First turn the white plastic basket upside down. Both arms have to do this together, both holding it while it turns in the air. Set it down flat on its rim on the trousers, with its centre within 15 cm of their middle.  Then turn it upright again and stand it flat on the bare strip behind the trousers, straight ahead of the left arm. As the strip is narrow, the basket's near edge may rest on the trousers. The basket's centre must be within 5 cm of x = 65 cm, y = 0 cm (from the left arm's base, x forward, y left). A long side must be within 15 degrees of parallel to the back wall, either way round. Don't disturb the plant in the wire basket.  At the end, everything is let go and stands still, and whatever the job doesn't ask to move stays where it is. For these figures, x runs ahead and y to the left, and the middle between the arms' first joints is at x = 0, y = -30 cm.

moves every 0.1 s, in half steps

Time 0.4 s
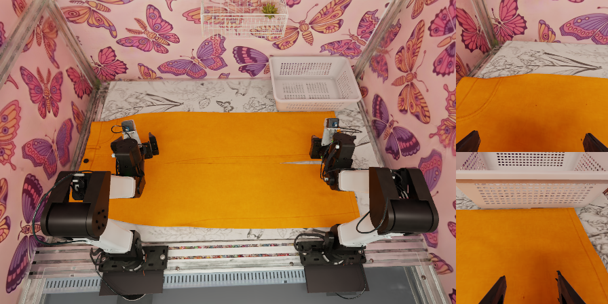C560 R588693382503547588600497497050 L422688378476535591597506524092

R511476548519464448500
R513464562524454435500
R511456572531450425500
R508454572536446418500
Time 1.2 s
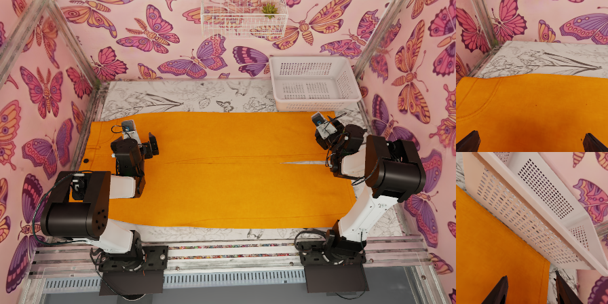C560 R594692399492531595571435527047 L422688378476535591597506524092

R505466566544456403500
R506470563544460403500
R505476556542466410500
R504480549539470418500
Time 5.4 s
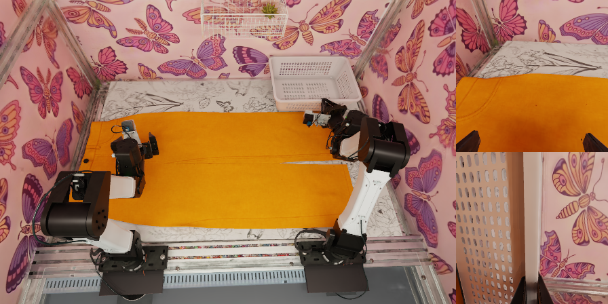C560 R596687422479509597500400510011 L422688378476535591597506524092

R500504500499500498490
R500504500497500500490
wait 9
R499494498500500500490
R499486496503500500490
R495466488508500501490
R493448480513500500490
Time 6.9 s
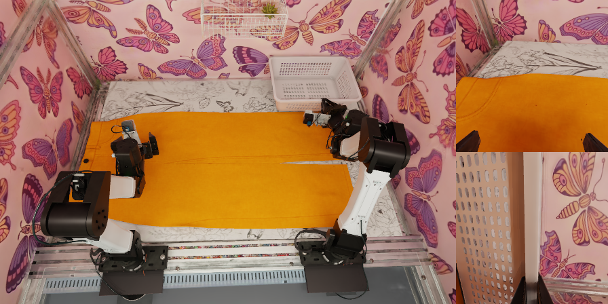C560 R596687421480510597500401510011 L422688378476535591597506524092

R476432455516500500490
R458414434518498500490
R428410414520498502490
R406406409521496501490
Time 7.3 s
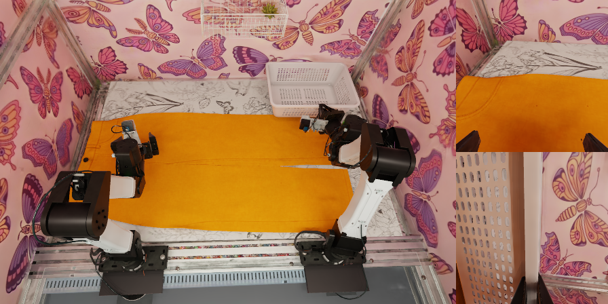C560 R589685411481514597500401515011 L422688378476535591597506524092

R392408411527496501490
R388410416530498501490
R393414422531502503490
R396414425533506502490
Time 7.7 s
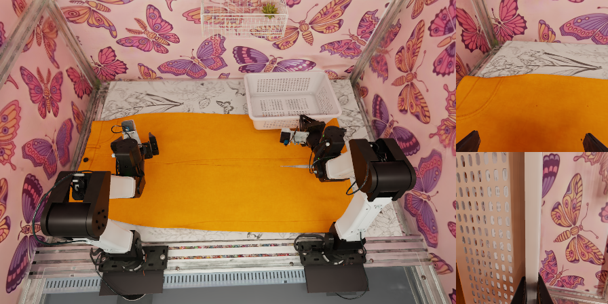C560 R568683396476517596497402517011 L422688378476535591597506524092

R395416431532508504490
R398420434534508506490
R399424438532510507490
R402428439532512510490
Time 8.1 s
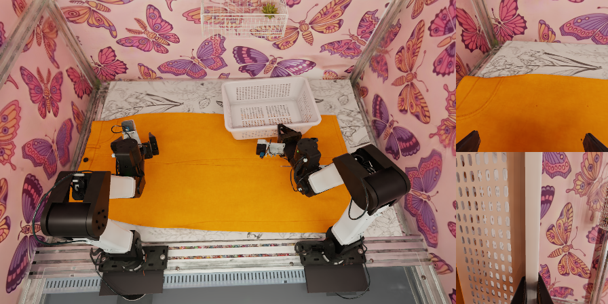C560 R547682385475516595493401515011 L422688378476535591597506524092

R406436443530512511490
R412442448527512514490
R428456461526514515490
R436466473523514515490
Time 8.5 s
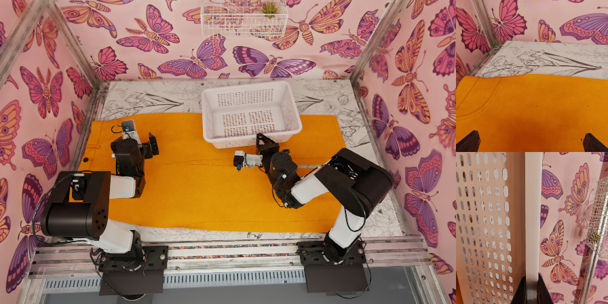C560 R529681375475512596491401510011 L422688378476535591597506524092

R451482481517512517490
R462496485510510515490
R480504491504506515490
R489514496500504513490
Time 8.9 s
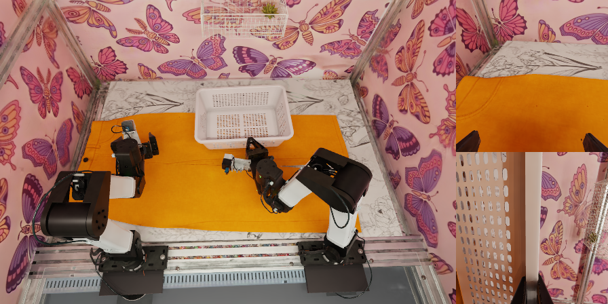C560 R523684373480510597495401509011 L422688378476535591597506524092

R496514498501500510490
R496514498501498507490
R495510497
R496506495
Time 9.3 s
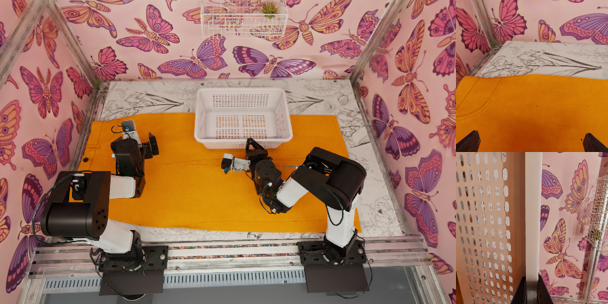C560 R522685373480510598499400510011 L422688378476535591597506524092

R496504495
R496504495
R496504495
R496504495
R497504497
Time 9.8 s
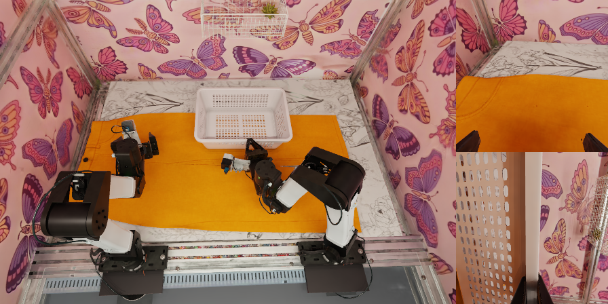C560 R522685373480510598499400510011 L422688378476535591597506524092

R497504497
R497502497
R497502497
R497502497
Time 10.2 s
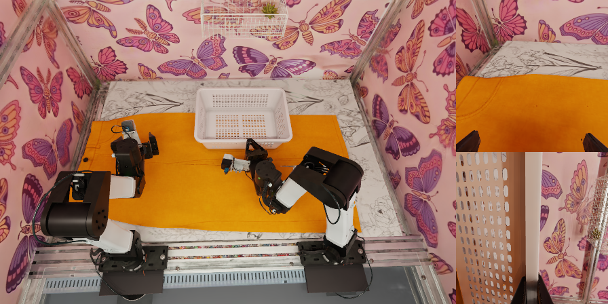C560 R522685373480509598499400509011 L422688378476535591597506524092

hold
hold
hold
hold
R497500500499498498538
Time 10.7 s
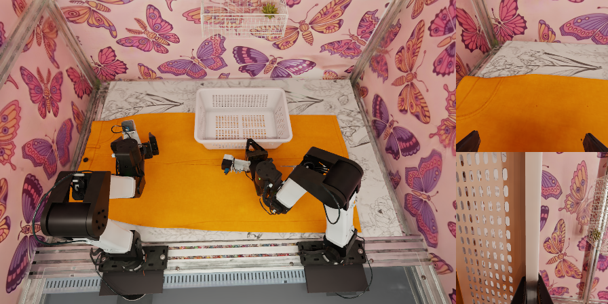C560 R522686373479509597498400509015 L422688378476535591597506524092

R497500500499498498538
R500498500498500501529
R505486503502506506500
R507482505505508509500
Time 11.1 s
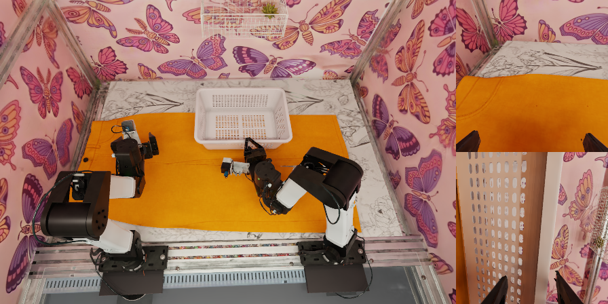C560 R521688372476513596494401511048 L422688378476535591597506524092

R507482505505506509500
R507482505505506509500
R507482505505506509500
R507484505504506507500
R504488505502504506500
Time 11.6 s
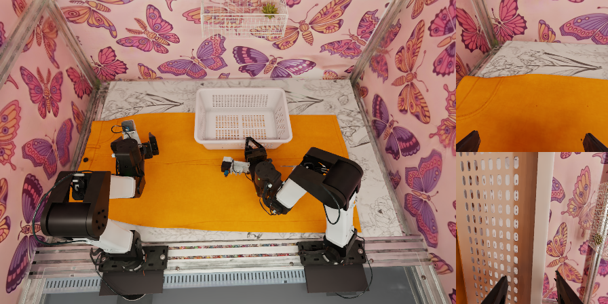C560 R522687372478511597496401510048 L422688378476535591597506524092

R501490504
R500492503
R500492503
R500492503
R498492501
R498494501
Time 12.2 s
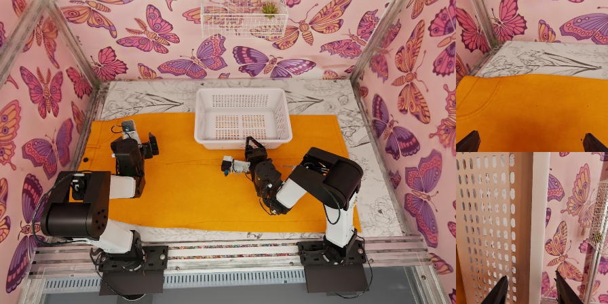C560 R522686372479510597498401510048 L422688378476535591597506524092

R498494501
hold
hold
hold
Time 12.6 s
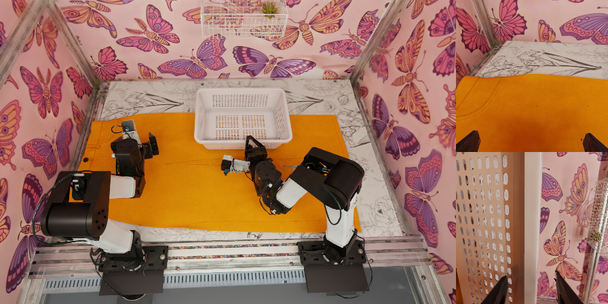C560 R522686372479510597498400510048 L422688378476535591597506524092

hold
hold
R502502493499498498500 L504498502500506503460
R503502487499496498500 L510498502498512507460
R515504472497488497500 L524494506497530518471
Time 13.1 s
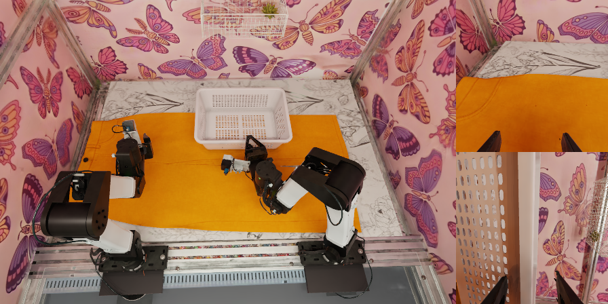C560 R522685372478509597499400509048 L422688378477535591597507522053

R527508457495480494500 L539490509497546528492
R554508452495470491500 L556484514501568541500
R569500458496462493500 L571480516505584553500
R590498474496454493500 L583476519514598561500
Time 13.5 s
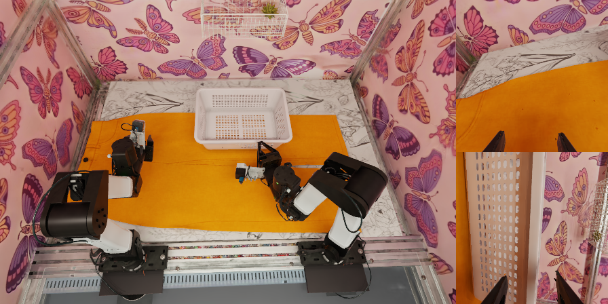C560 R531685366471513595495401512048 L427689379495536593598522497046

R591498478496444493500 L593472521522606567500
R584500485499436493500 L599476522534608568500
R570510481496426493500 L603478518544610568500
R557524484494418492500 L602482514555610566500
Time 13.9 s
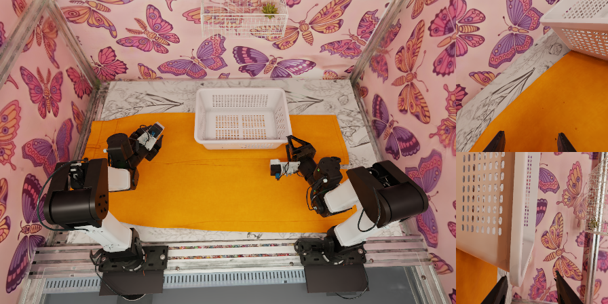C560 R558682371458512590493401510048 L441688383535530589570554454046

R550528485493414495500 L601480509564608564500
R533522509497412500500 L599478506576604559500
R523530528495412504500 L598480502582602554500
R492538540494418508500 L594486497588598546500
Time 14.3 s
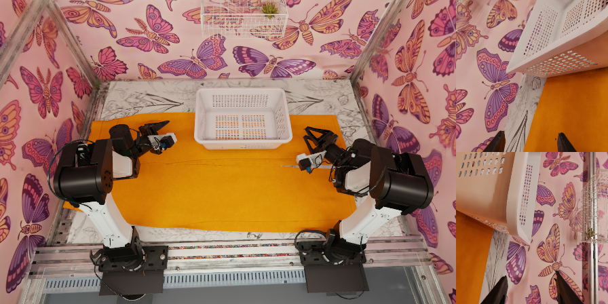C560 R571680379437510577489401504048 L452687387564521574532580450046

R471540543493426511500 L590490493591596541500
R454540533492438512500 L582494486584584532500
R454538526492450512500 L574494483576574523500
R456534510491462511500 L553498479557556515500
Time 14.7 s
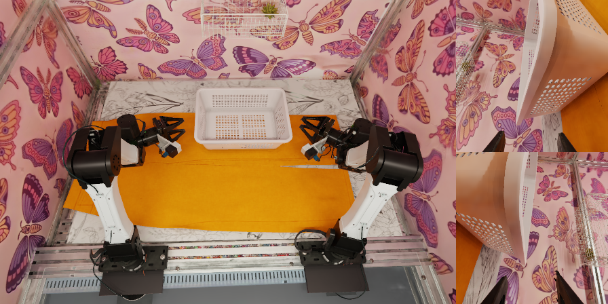C560 R569681390418506557491400497048 L463686389587510549500598480046

R464534501489472509500 L539502481542542509500
R475530492488482507500 L523502481524526504500
R483528488488486505500 L514506486511516501500
R486528486488490505500 L511508488503512500500
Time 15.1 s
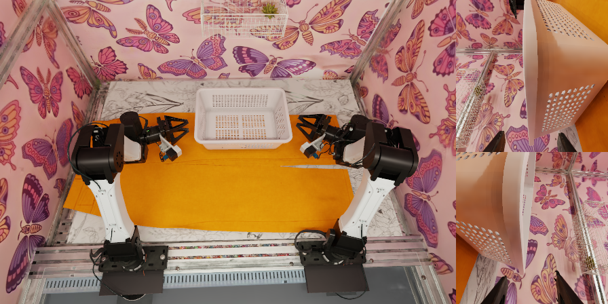C560 R566682392413504549493400496048 L467685387593505537494600499046

R486530486487490503500 L508508491500508500500
R487532487487492503500 L508510494497508500500
R487532487487492503500 L508510494494506499500
R488528489490494503500 L506510495493504498500
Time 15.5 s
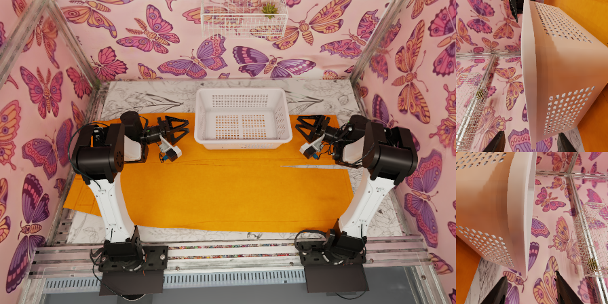C560 R565683391412504547494400498048 L468685387594505535494600501046

R494522492491496502500 L505510496493502498500
R496512495 L500508497494502499500
R499504496
hold
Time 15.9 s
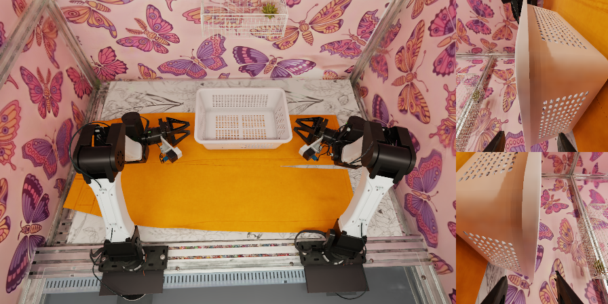C560 R565685391411505546495400501048 L469687386594506533494600498046

L498496501
L498496501
L498494501
L498494501
L498494501
L498494501
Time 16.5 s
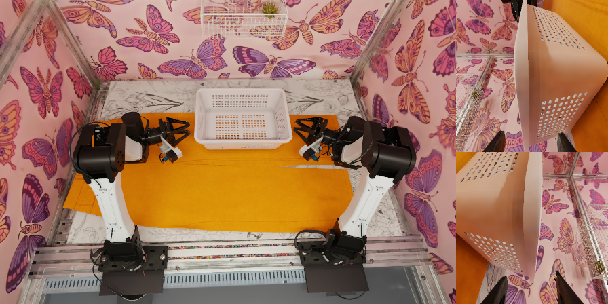C560 R565686390411505546495400501048 L469687386594506533494600498046

L498494501
L498494501
L498494501
R496500501 L504492505
R491502502 L509492505
R478502502 L524490506
R467504504 L538492505
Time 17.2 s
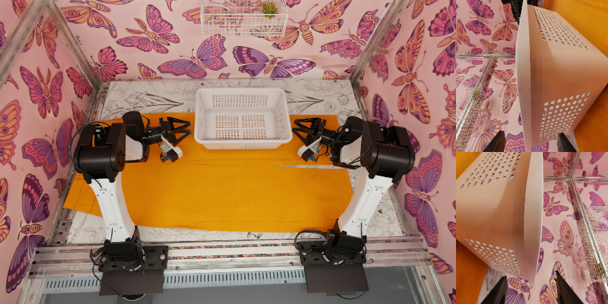C560 R562686390410505544495400501048 L470686386594506532494600498046

R467504504500506500500 L539492506500500500500
R474504506498508501500 L533492509
R489502509498508501500 L516492510
R500500513498508501500 L508496509
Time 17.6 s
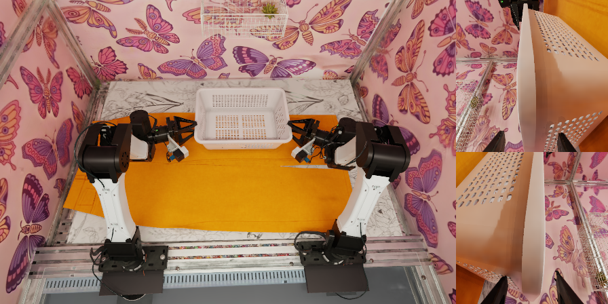C560 R557686389410505544495400500048 L475686386595506531494600499046

R506502513498508501500 L504498507
R505502512498506501500 L502498506
R505504512498506501500 L502498506
R505504509 L501498504
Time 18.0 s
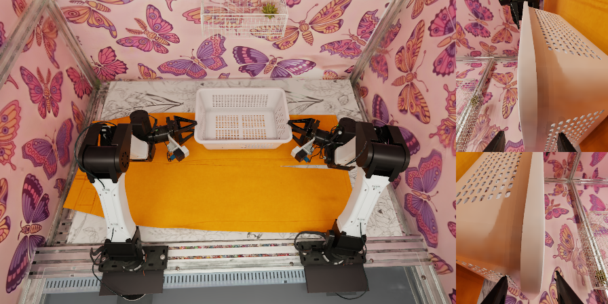C560 R557686389411505544495400500048 L475686387595506532494600499046

R505502509 L503498503
R502500506
R501498504
hold
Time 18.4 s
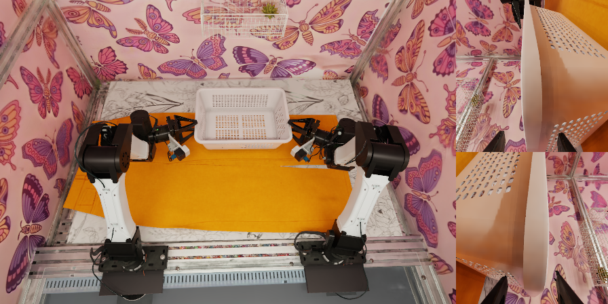C560 R558686390412505546495400501048 L475685387594506532494600499046

hold
hold
R500500500502500499460 L499502498499500498460
R500500500502500499460 L499502498499500498460
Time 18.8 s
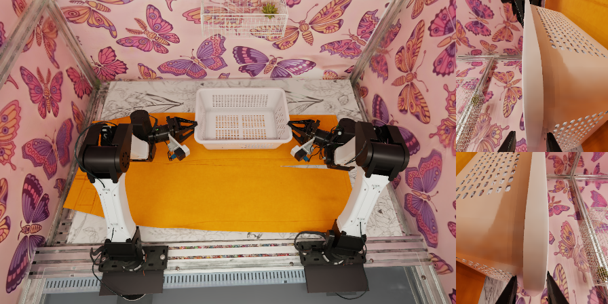C560 R558686390412505547495400501020 L475685388594506533494600499018

R500500500502500499471 L499504498499500498474
R499502498500498500490 L500506497500502500490
R499502498500498500490 L500506497500502500490
R499502498500498500490 L500506497500502500490
L500504497
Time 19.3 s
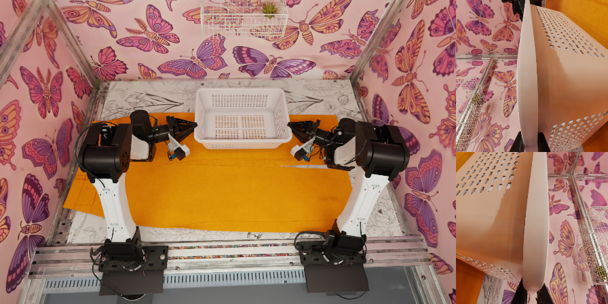C560 R558686391412505547495400501010 L475685388594505533495600499010

L500504497
L500504497
L500504497
L500504497
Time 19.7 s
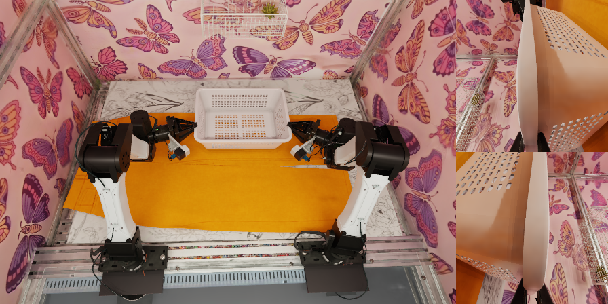C560 R558686391412505547495400501010 L475685388594505533495600499010

L500504497
L500504497
L500504497
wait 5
R499492498 L500496497
R499486498 L500488497
R500468500496500501491 L502470499494502499490
R498452501493498501490 L501454502492502499490
R498424504481498503490 L501426504481502495490
R498404507471496506490 L498406507470502492490
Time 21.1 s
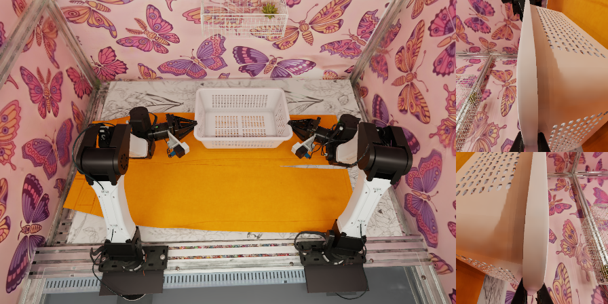C560 R558683391412508546495400508010 L475682388594507532495600492010

R495386512454496510490 L497386513453500487490
R493376516439496514491 L496372517442500483490
R491382511427496519491 L493376514428500479490
R486394502416498521491 L492388509417498478490
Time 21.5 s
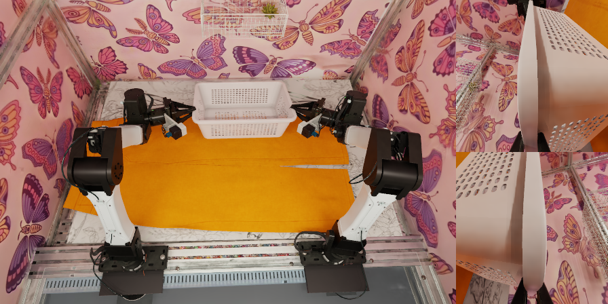C560 R558669396411514543499404528010 L475669392595509531500596473010

R484414490408500524491 L488406502410498476490
R480422485404500525491 L484412500406496474490
R479426478404504528491 L482420497404494476490
R478426477404506528491 L481424495404492476490
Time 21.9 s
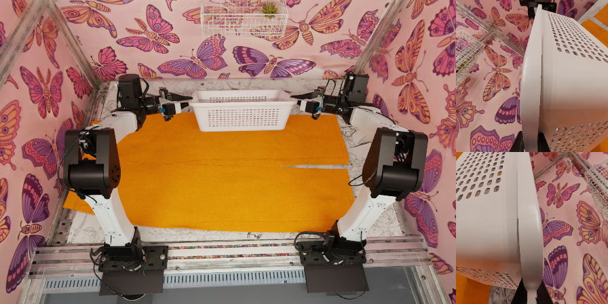C560 R556660399410523538506422562010 L473659395595511528509578438010

R474438472403508531491 L480434491406490477490
R471444472405508533491 L475442489404488479490
R468458472405508533491 L474454488404486481490
R466466471406506531490 L473462489404486481490
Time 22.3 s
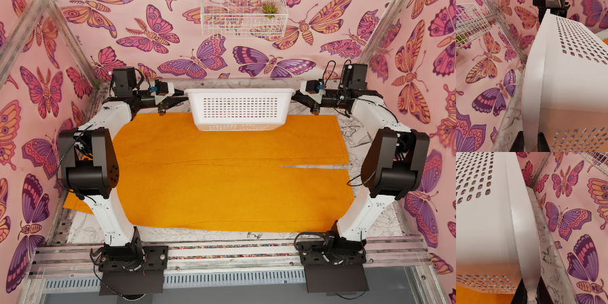C560 R553656398410531532518459589011 L470654395595515526518542411011

R466478471407504528490 L472480485402490483490
R466486469407502528490 L473494483401492484490
R467496467407504526491 L473514481399496482490
R469504463405504527491 L475532474397498482490
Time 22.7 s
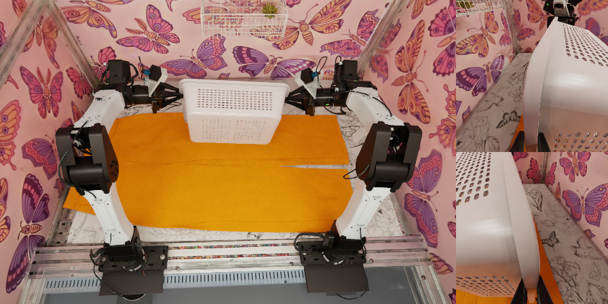C560 R549658397409535523522493597010 L466653396595519524522510403011

R468512462405506527491 L476544465398498481490
R469514463408508527491 L477546460400496480490
R471518465409510529491 L478550455403494477490
R473520468412512529491 L481550456404492476490
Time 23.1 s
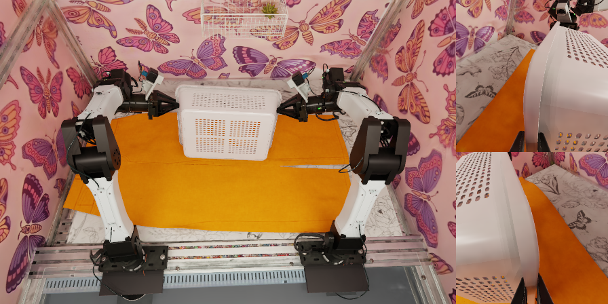C560 R544668392408538510526537589010 L461665393596523517524464410010

R476534468411514530491 L484556456404490476490
R479552465408516530491 L488562458403488477490
R481566464407516526491 L489566459406486477490
R483576467407516523491 L489576462407484479490
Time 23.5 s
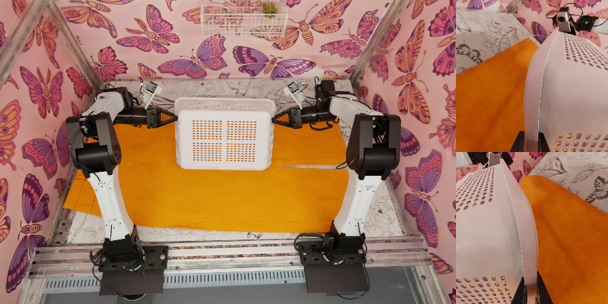C560 R542679388406533503527570566010 L459677388597522512524430433010

R485572473417514519491 L493572470417484481490
R489568478426514517491 L496568477426484486490
R493552485445512515491 L500552484444486489490
R494540490459510513491 L501542492460488492490
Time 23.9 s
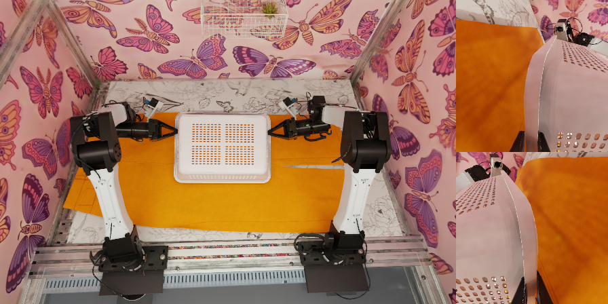C560 R540691384404530499527588540010 L458689384597522512524412460010

R495530494471508512491 L502532499472490492490
R495526494476506509491 L500528503479492494490
R496520493482504510491 L499522506485494494490
R495516491486502509491 L499516506491496495490
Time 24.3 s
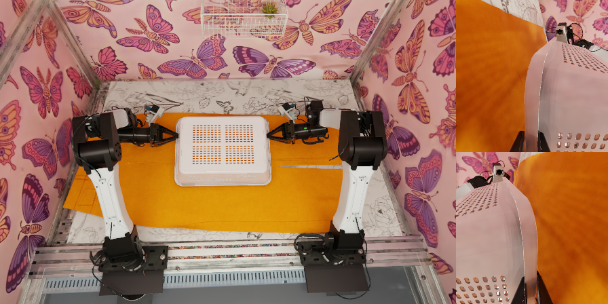C560 R540696385404528499526592528010 L458696383597522512524407473010

R497508490491502508491 L499506506496496495490
R497502490495500507491 L499500506
R497496490497500505491 L501494507
R497496490498500507491 L501492507
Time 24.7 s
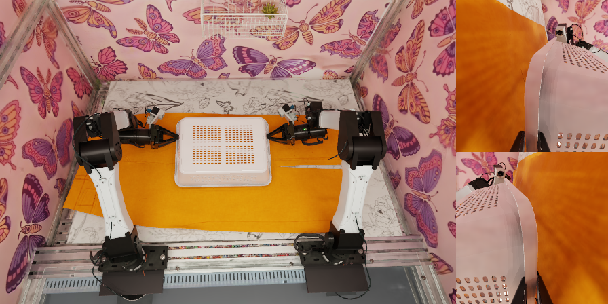C560 R540698384404527499526593525010 L458697382597522512524406476010

R497496490498500507491 L501492507
R497494490498500507491 L501490507
R496494493 L501490507
R495490494 L501488507
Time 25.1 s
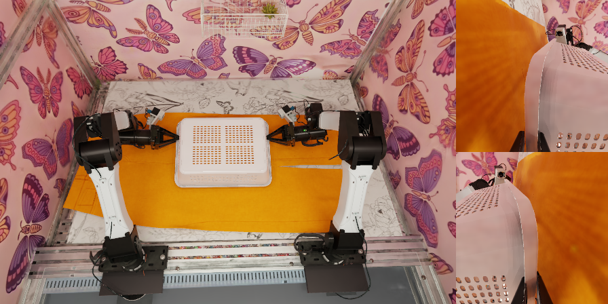C560 R540699384404527499526594524010 L458698382597521512524406477010

R496490495 L499486508
R496490495 L499486506
R496488495 L499486506
R496488495 L499486506
R496490495 L499486506
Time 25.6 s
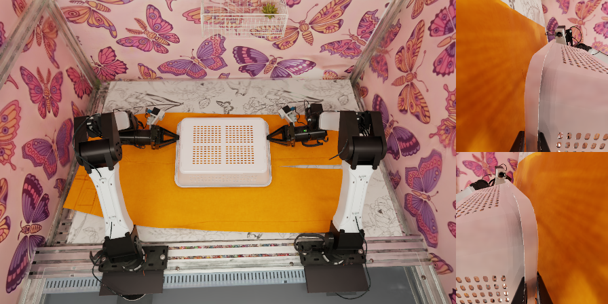C560 R540699384403526499525594524010 L458698382597521512523405477010

R495490497497498503540 L499488506500500500540
R493490498493498501540 L501488507496500501540
R494494502483498496540 L503490503485500504540
R503502516478502487538 L505500496472502510538
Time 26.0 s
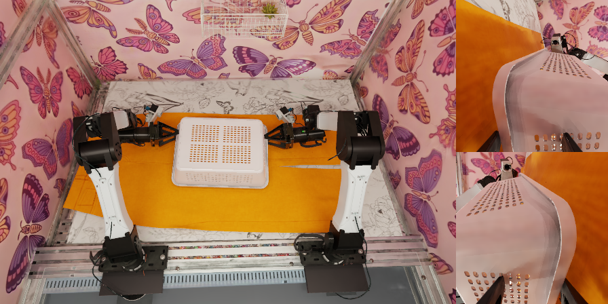C560 R538696381402521495520596520062 L457696385597518515521405475062

R509508526476504484533 L506506492462502514532
R513516528471506480515 L506510492457504517514
R513526525466506479500 L507516486453504518500
R514528523462506477500 L507522484450506521500
